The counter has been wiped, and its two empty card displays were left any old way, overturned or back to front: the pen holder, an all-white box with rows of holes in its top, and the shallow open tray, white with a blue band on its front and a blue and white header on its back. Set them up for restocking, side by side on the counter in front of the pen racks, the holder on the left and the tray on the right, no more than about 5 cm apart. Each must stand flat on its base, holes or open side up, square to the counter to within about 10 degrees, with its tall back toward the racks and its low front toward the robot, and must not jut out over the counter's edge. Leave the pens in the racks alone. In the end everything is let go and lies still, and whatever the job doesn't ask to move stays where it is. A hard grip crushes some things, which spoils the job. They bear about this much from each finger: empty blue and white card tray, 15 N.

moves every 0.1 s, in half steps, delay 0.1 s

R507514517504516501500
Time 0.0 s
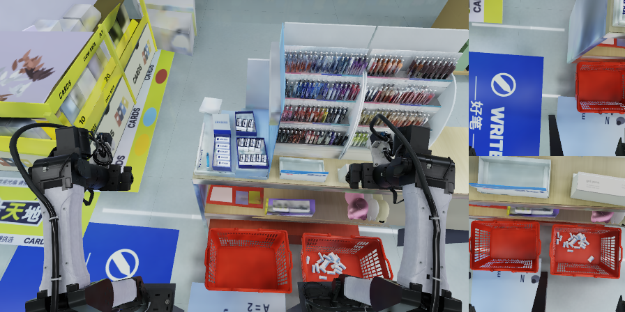C556 R591665342498590545600502500092 L416667343501590543600499499092

R515528532508532500500
R522534540511546502500
R522532536513552502500
R519526535515556501495
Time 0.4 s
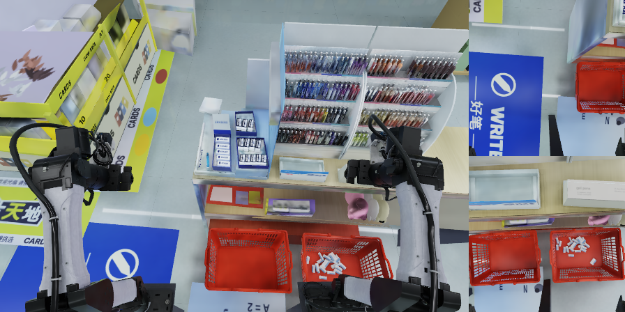C556 R593671349504588547599502486092 L416667343501590543600499499092

R519526533515558501495
R521524534514560499495
R524526536514560499500
R526530538514562497500
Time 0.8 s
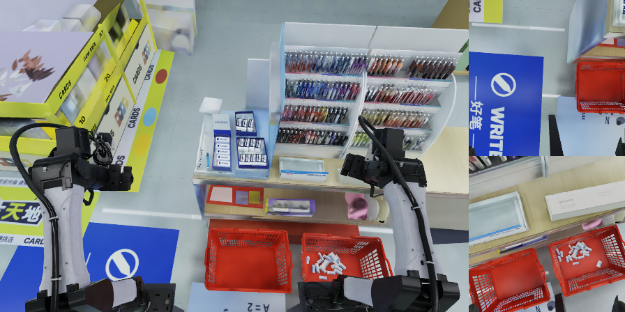C556 R596677356517584551592504462086 L416667343501590543600499499092

R526536538512562498500
R526534536511562496500
R526532538513562495500
R526530538513562493494
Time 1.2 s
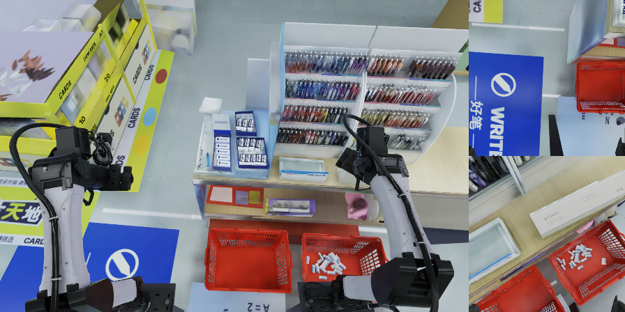C556 R598683363532582547579504439085 L416667343501590543600499499092

R526530536515562493494
R526526538516562491495
R525518542520562490500
R526510546522562489500
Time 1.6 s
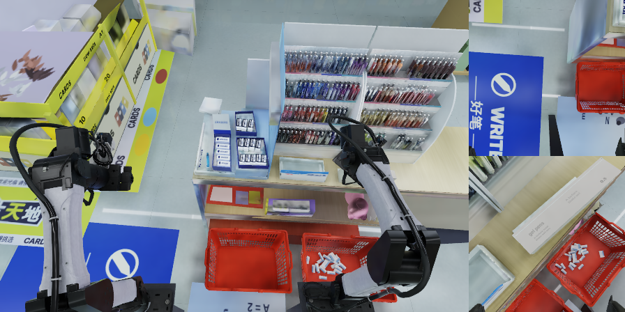C556 R601693368547581536559502419079 L416667343501590543600499499092

R526502548526560487500
R525502544523560485500
R525504542523560485500
R525508544525560483500
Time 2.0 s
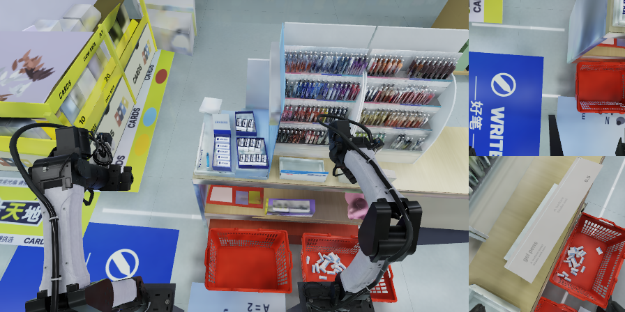C556 R605699373560577523534502406078 L416667343501590543600499499092

R523508544527558482500
R523508542525554481500
R520504537525548481500
R517500535525542483500
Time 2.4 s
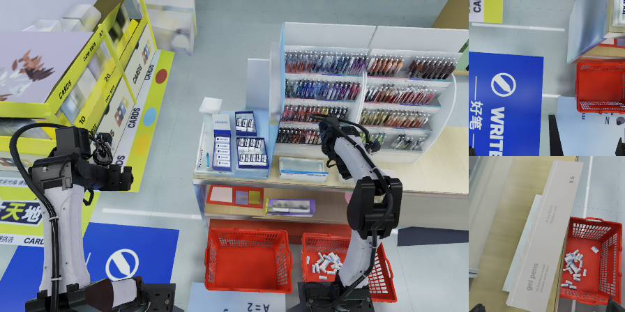C556 R608705378569572507508503400078 L416667343501590543600499499092

R511490526523528485500
R509488525522522487500
R510488520516520487500
R511494522514520487500
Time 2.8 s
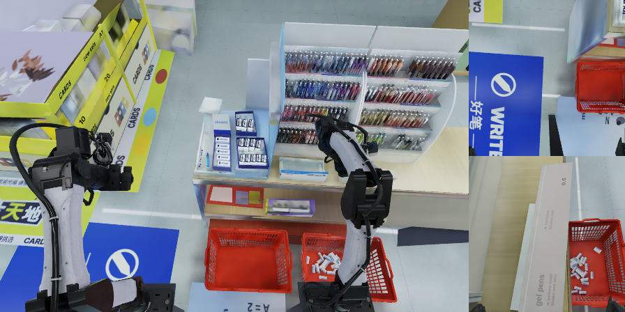C556 R610707380573568500494507400078 L416667343501590543600499499092

R513500522512520487500
R512498520514518487500
R515496522514518487500
R512492518512514489500
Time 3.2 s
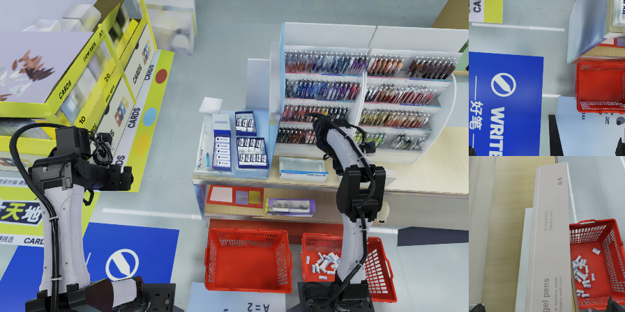C556 R611709382575566494485508401078 L416667343501590543600499499092

R509490516513510491500
R507488513511506492500
R506486511509502492500
R506486511507502493500
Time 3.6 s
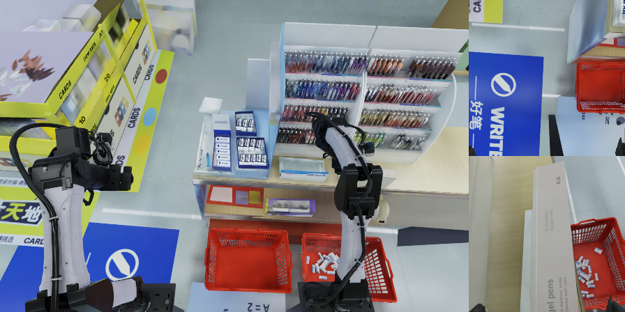C556 R611709383576565493481511402078 L416667343501590543600499499092

R506488509507502493500
R506490509505500495500
R503494505
R501496504
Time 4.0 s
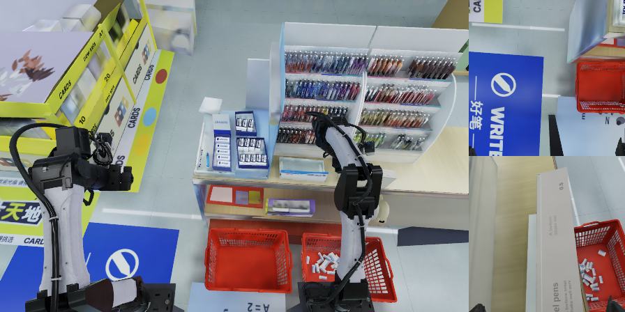C556 R612708384577563493481513403078 L416667343501590543600499499092

hold
hold
hold
R506520499499500494500
R509534496498500488500
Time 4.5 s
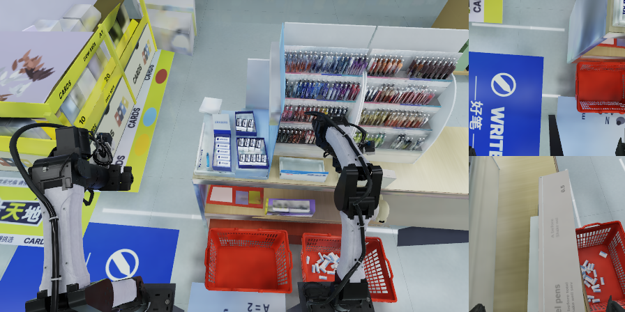C556 R612708384578563494481515403078 L416667343501590543600499499092

R512546489495502485500
R511548483491502484500
R511542485493502485500
R509534486493502487500
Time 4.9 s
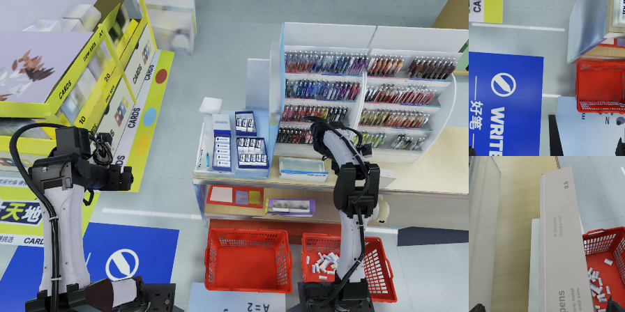C556 R614713384582557494482516403078 L416667343501590543600499499092

R507528486494500489500
R508526488494500491500
R505526487494500493500
R505528487494500493500
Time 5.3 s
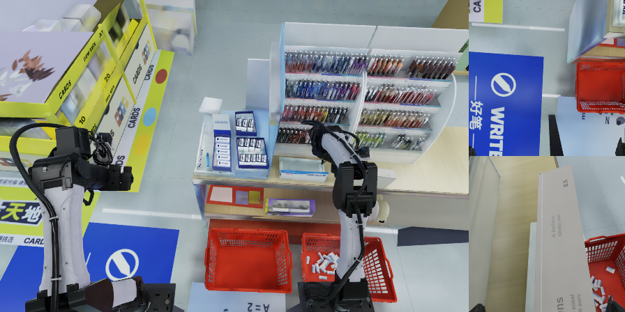C556 R615716384585553494482516403078 L416667343501590543600499499092

R505526487494502493500
R503522487493502495500
R502516487495500497500
R500510490
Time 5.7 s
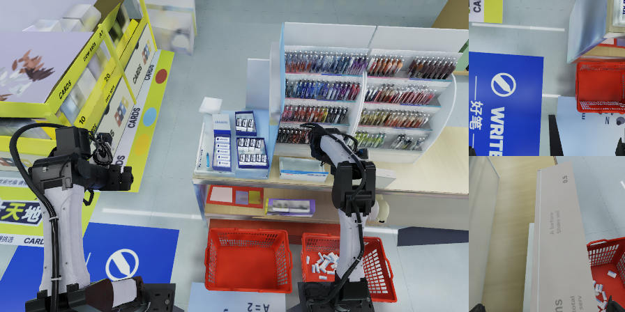C556 R616719384586551493483516403078 L416667343501590543600499499092

R502508487
R500504488
R500502492
R499498496
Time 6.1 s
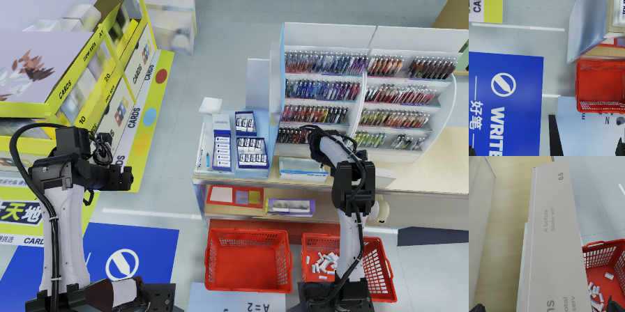C556 R616720383586550492483514403078 L416667343501590543600499499092

R500496498
R500494500
R500492500
R498490500
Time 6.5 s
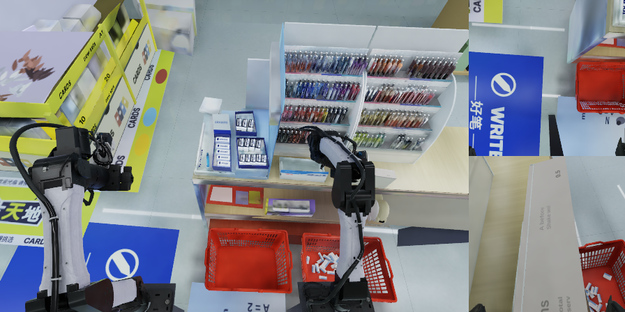C556 R616721382586550492483514402078 L416667343501590543600499499092

R500490500
R498492500
R498492502
R498492502
R498492502
R498494502
hold
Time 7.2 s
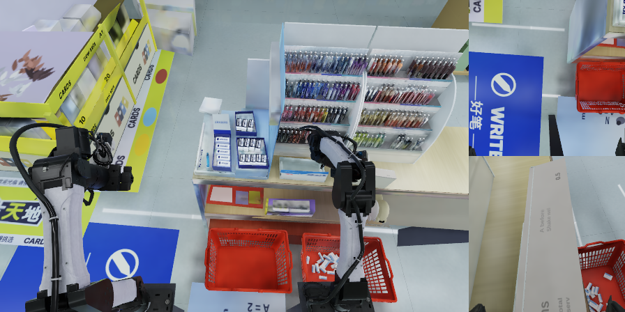C556 R616720382586550492483514403078 L416667343501590543600499499092

hold
hold
R500498502500500500460
R498500502500500500460
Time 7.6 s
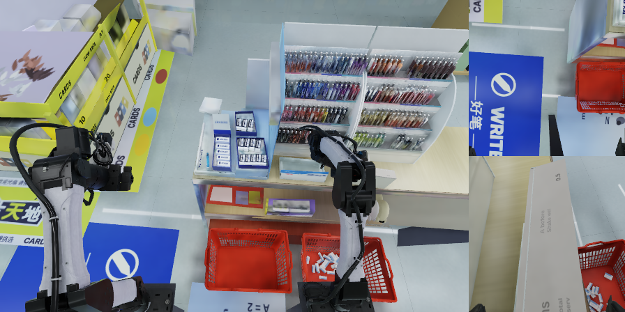C556 R616720382586550492483515403068 L416667343501590543600499499092

R498500502500500500475
R500500502500500500493
R500500502500500500494
R498500502500500500495
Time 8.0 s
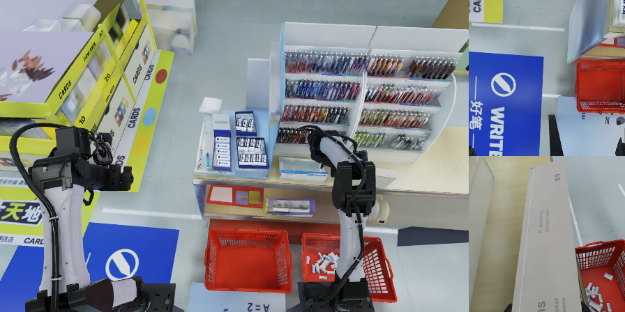C556 R616720382586550492483515403038 L416667343501590543600499499092

R498500502500500500495
R499486496506498499505
R498474488512496498500
R496458480516492497500
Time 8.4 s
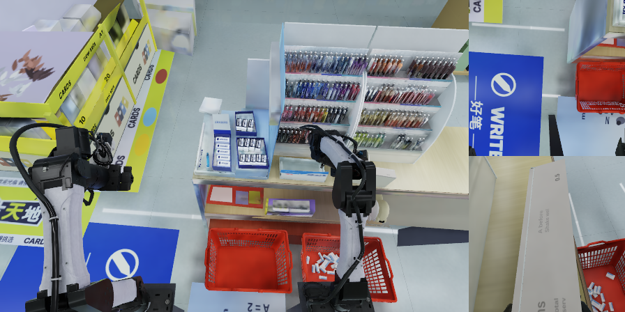C556 R616719383586550494483517403038 L416667343501590543600499499092

R495444475517488494500
R498460480507490494500
R500480482497494495500
R502504487491496496500
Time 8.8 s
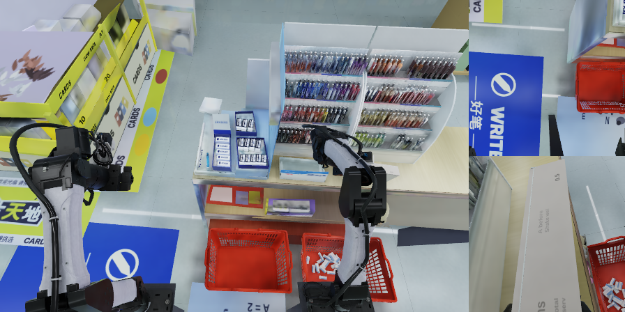C556 R615711381586550503486530406038 L416667343501590543600499499092

R502512487491498496500
R502510489491498496500
R502508489493498495500
R500506492493498497500
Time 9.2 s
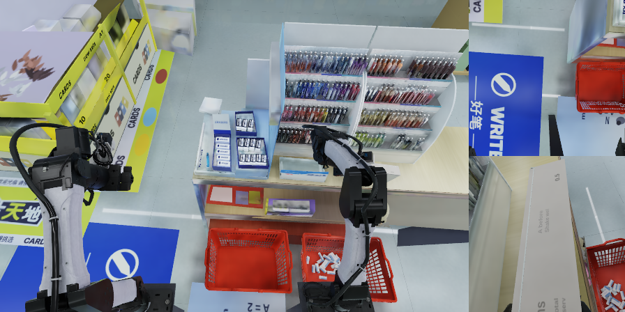C556 R615711380587550503487528405038 L416667343501590543600499499092

R501504496
hold
hold
hold
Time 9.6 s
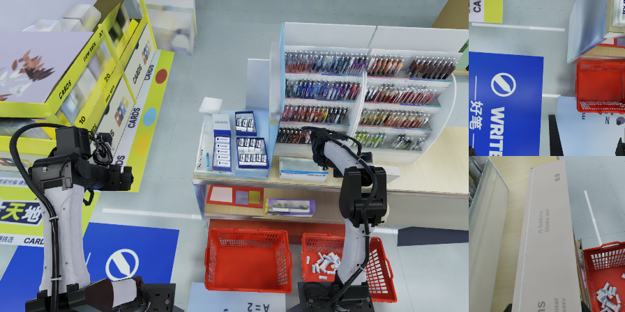C556 R615712380587549502488526404038 L416667343501590543600499499092

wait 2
R492494491507488494500
R484490481512474489500
R483482469515472485500
R489476467517476484500
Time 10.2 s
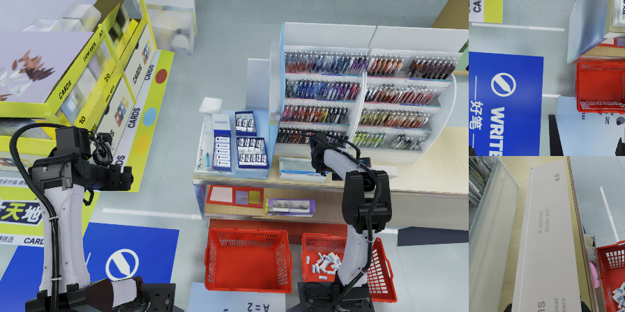C556 R613713379588546514495537407038 L416667343501590543600499499092

R500488471522488485500
R505502473522494489500
R506510478527498494500
R506510480530500498500
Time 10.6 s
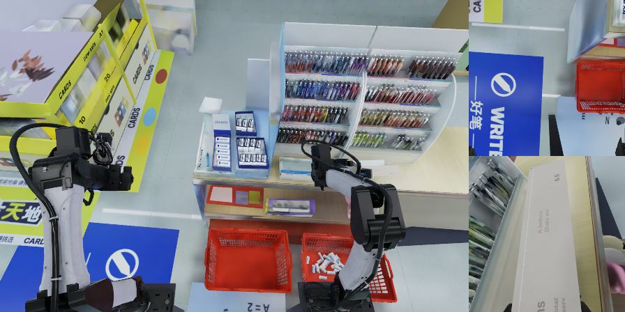C556 R613711376589535529504556418038 L416667343501590543600499499092

R505510487533502501500
R506512489535502503500
R506516491538502505500
R506518489536502507500
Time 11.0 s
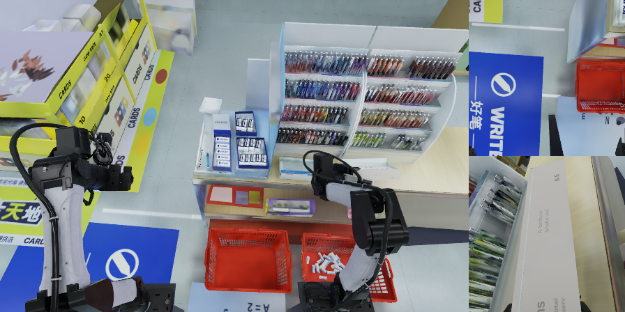C556 R613712374589528536504575434038 L416667343501590543600499499092

R504522491536500507500
R503528493539500510500
R501538496535498511500
R500550498533496512500
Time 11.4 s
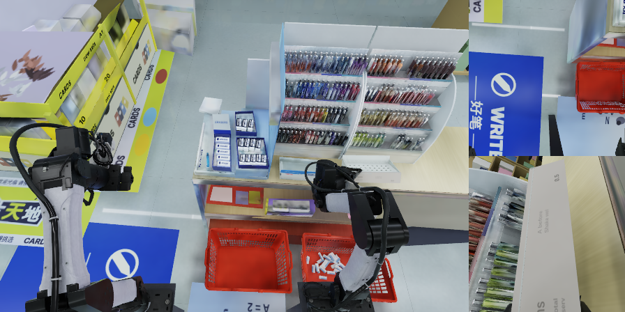C556 R614711373589519542501590457038 L416667343501590543600499499092

R496558499531492514500
R490562502531488514500
R485562507530484516500
R480564510524480516500
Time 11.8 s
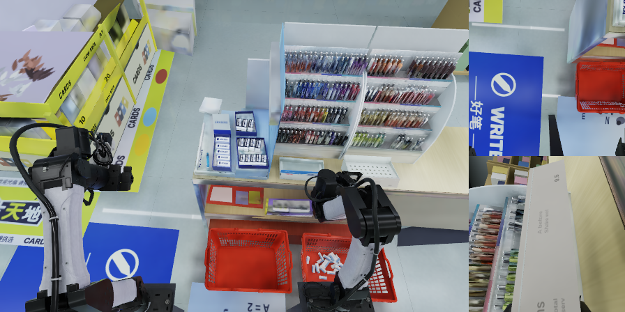C556 R614714371588512546497598481038 L416667343501590543600499499092

R478556513517480513500
R477548515513480512500
R477544517510480510500
R477542517510480510500
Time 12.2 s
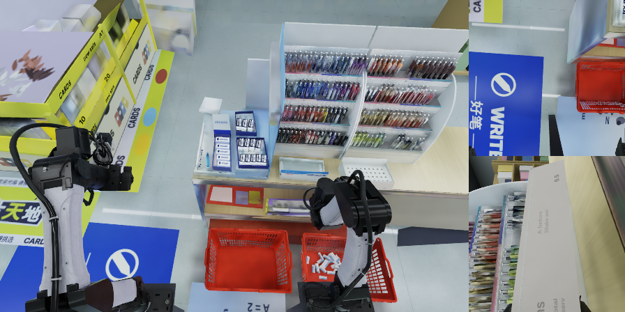C556 R612718371586509551493600495038 L416667343501590543600499499092

R477546517508478509500
R477544515508478509500
R478540515504480507500
R483534516499484506500
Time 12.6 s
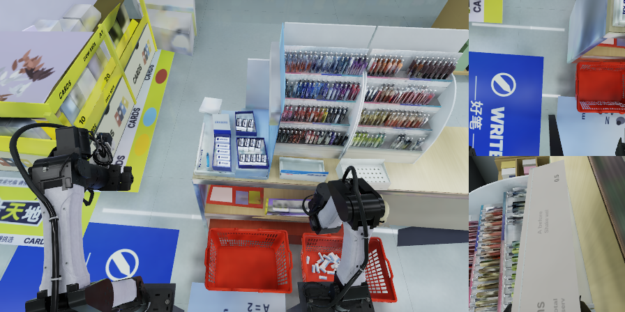C556 R610720370583507555490599503038 L416667343501590543600499499092

R485528515497486505500
R487526515496486503500
R487526515496486503500
R487528515495486503500
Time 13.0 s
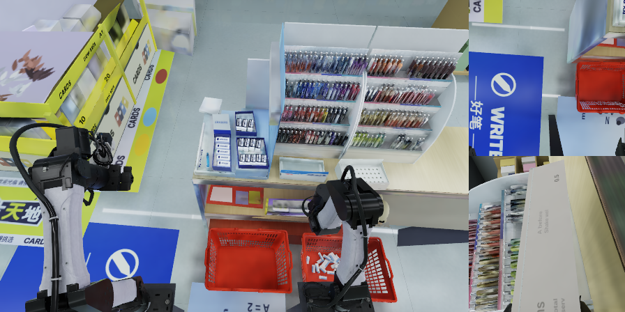C556 R610721371582507556489599504038 L416667343501590543600499499092

R490522512496488503500
R492512510498492502500
R495508505
hold
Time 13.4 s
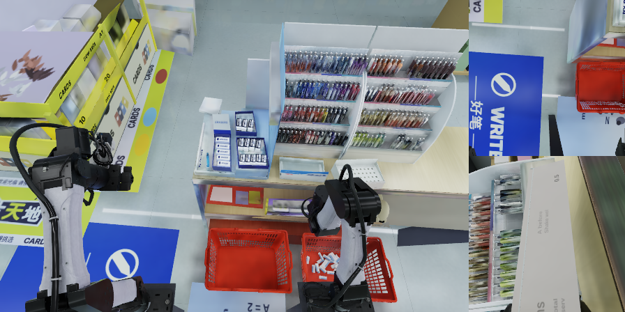C556 R608724372579509560488599502038 L416667343501590543600499499092

hold
hold
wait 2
R500506502498502498500
R497514505496500499500
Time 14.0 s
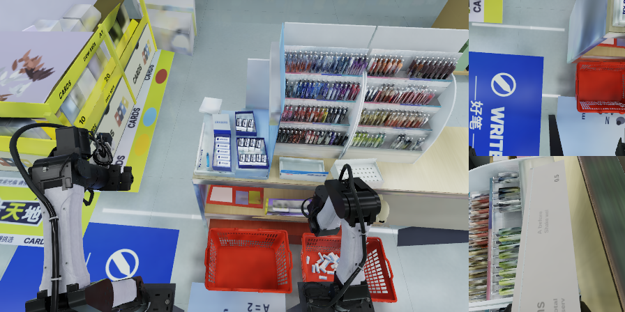C556 R608725372579509561487599502038 L416667343501590543600499499092

R495518505494500499500
R495514505
R495516505500500500500
R495524503498500502500
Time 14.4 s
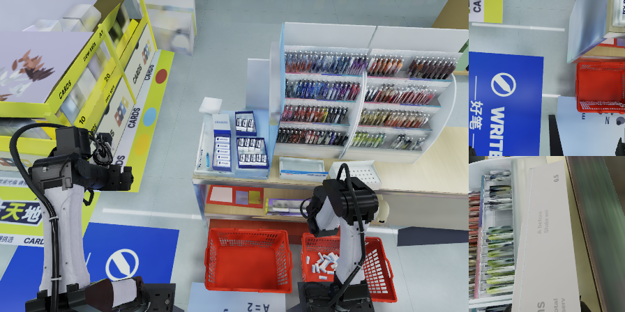C556 R607728372578511561488599497038 L416667343501590543600499499092

R495530503499502504500
R495530503499502506500
R496526503
R496522501
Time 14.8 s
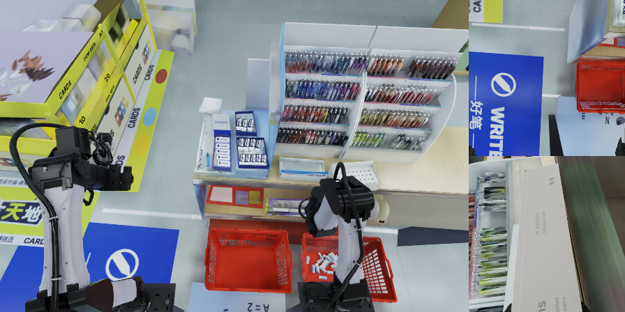C556 R607731372579512560488599497037 L416667343501590543600499499092

R496520501499498506515
R498520500499498506515
R498510502503498504509
hold
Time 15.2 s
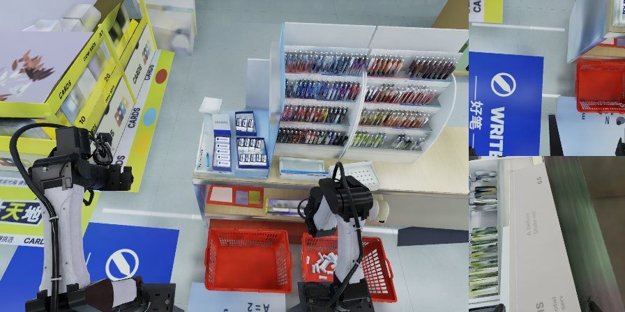C556 R607734372579514560486599495051 L416667343501590543600499499092

hold
hold
R500492498502500500520
R501488496500500500520
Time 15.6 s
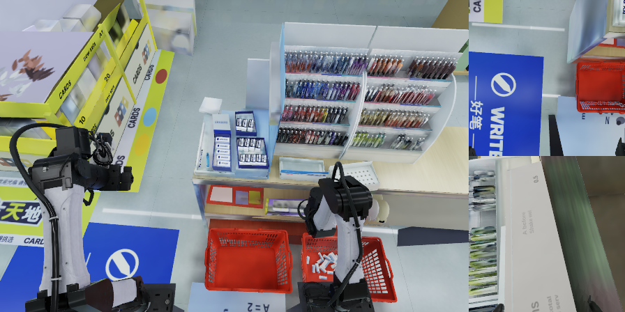C556 R606734372578514561485599496056 L416667343501590543600499499092

R497484474495486505520
R492482453490472510511
R489472445491462514515
R484472452491458516510
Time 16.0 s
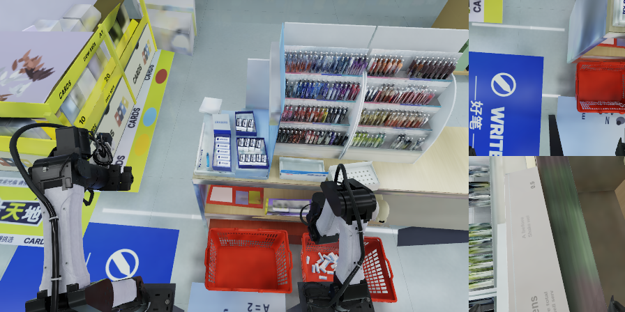C556 R605734366572520566483598488083 L416667343501590543600499499092

R494474469486460503505
R501476484482462489500
R505478493476464474500
R507474493475462466500
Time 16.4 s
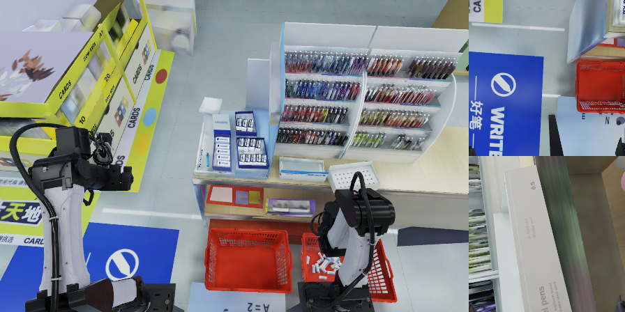C556 R605731360559528576483596477090 L416667343501590543600499499092

R509474492474462462500
R509474492476462460500
R507476493476460460500
R506480491475460458500
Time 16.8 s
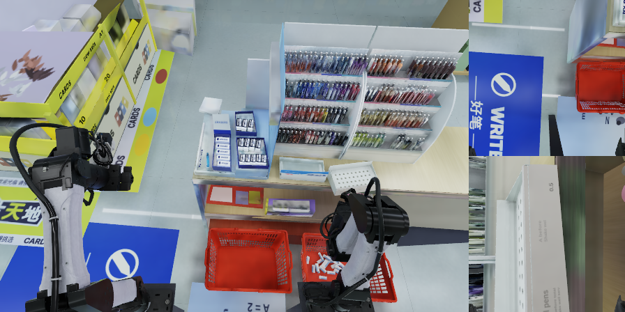C556 R608729358550530581501593464090 L416667343501590543600499499092

R506480491479460457500
R504484491479458457500
R502488491481458455500
R500484492483456455500
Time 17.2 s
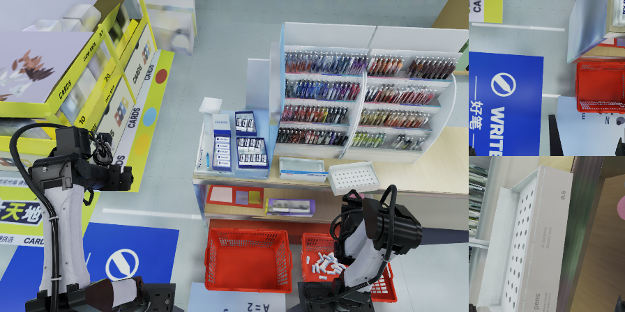C556 R611729356542532585523586455090 L416667343501590543600499499092

R498488492485456454500
R501486494487456454500
R499492494487456454500
R497492495487454454500
